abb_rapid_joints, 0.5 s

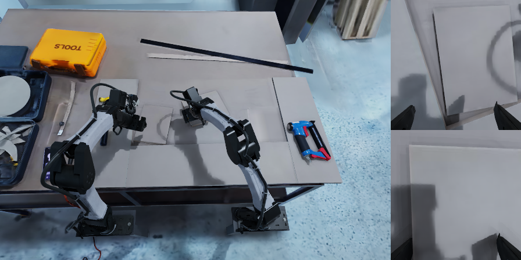R joints 30 140 113 -38 13 9, 510 -59 20, 46 2 -89, 27 -95 12, 92. L joints -8 107 77 -39 9 6, 421 224 91, 35 -21 -91, -29 -95 10, 91. Camera -88 -24 985, 46 -3 -89, -3 -100 1
T_ROB_R: MoveAbsJ [29.9,140.2,112.8,-38.3,12.6,9.5], vmax, fine, tool0;
T_ROB_R: g_MoveTo 91.6;
T_ROB_L: MoveAbsJ [-8.2,106.5,77.4,-39.1,9.4,6.1], vmax, fine, tool0;
T_ROB_L: g_MoveTo 91.3;

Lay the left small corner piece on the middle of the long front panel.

T_ROB_R: MoveAbsJ [31.0,137.6,118.9,-45.1,13.9,11.5], vmax, fine, tool0;
T_ROB_R: g_MoveTo 91.4;
T_ROB_L: MoveAbsJ [-8.2,105.7,77.4,-39.1,9.7,6.0], vmax, fine, tool0;
T_ROB_L: g_MoveTo 91.5;
